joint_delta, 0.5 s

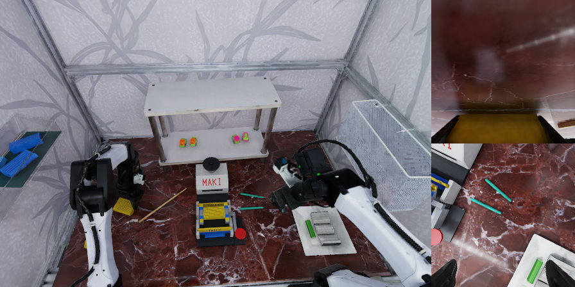R joints 14 64 58 -55 -5 -11, 255 -227 184, 41 19 -89, 43 -90 0, 88. L joints 4 135 103 -79 -10 21, 351 355 18, -37 15 -92, -35 -94 -1, 76. Camera -116 22 828, 70 -4 -72, -6 -100 0

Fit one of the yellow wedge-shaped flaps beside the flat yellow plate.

R500500500500500500501 L498494493509502495489
